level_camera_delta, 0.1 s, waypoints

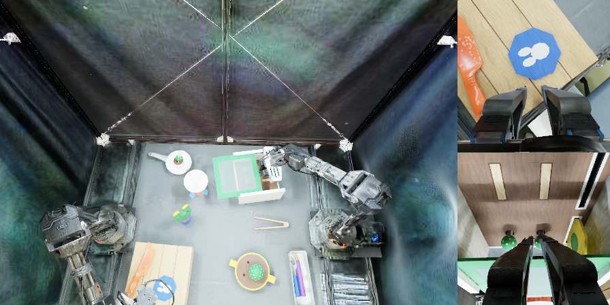R 156 1126 440, -30 95 -6, 15 -1 -99, 5. L -253 1098 -49, 29 90 34, 75 1 -66, 17. Camera 1220, 2 90 43, 100 -2 0

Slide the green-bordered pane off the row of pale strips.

R497495503501502501501 L500501499500499500499
